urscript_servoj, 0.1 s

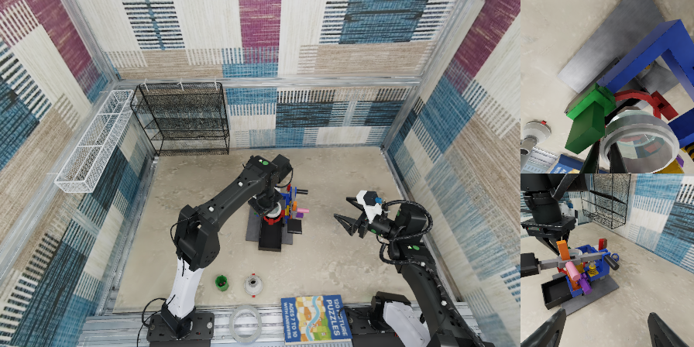R joints -11 50 27 2 -57 -19, 280 -214 223, 66 73 -21, 74 -67 -1, 73. L joints -41 121 117 -83 0 -79, 319 29 148, 4 -3 -100, 60 -80 4, 8. Camera -112 48 915, 62 0 -79, -3 -100 -2
servoj([-0.1918, 0.8732, 0.4706, 0.0337, -0.9991, -0.3261]) # right
rq_move(51) # right
servoj([-0.7223, 2.1131, 2.0453, -1.4409, -0.0086, -1.3727]) # left
rq_move(231) # left

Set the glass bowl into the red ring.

servoj([-0.7227, 2.1256, 2.0553, -1.4502, -0.0096, -1.3731]) # left
rq_move(255) # left
